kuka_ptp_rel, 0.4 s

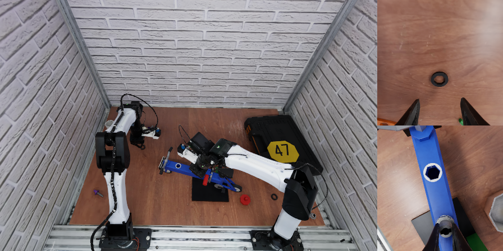R joints 52 102 85 -51 -3 -7, 253 31 133, 19 32 -93, 86 -51 0, 16. L joints 1 129 111 -71 0 86, 438 315 55, -1 0 -100, -100 -9 1, 50. Camera -115 66 891, 63 -1 -78, 1 -100 2

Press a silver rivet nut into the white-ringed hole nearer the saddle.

R: PTP_REL {A1 -0.12, A2 0.20, A3 -0.89, A4 1.18, A5 0.36, A6 1.25}
R: GRIP(0.0)
L: GRIP(49.9)
